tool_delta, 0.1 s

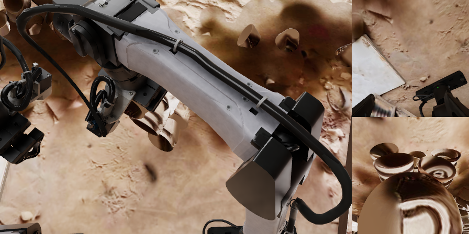R -30 495 276, 14 96 22, -84 0 55, 71. L -257 511 176, 0 100 0, 84 0 -55, 90. Camera 681, 7 91 40, 100 -7 0

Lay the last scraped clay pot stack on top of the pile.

R501513505502498492496 L500500500500500500501
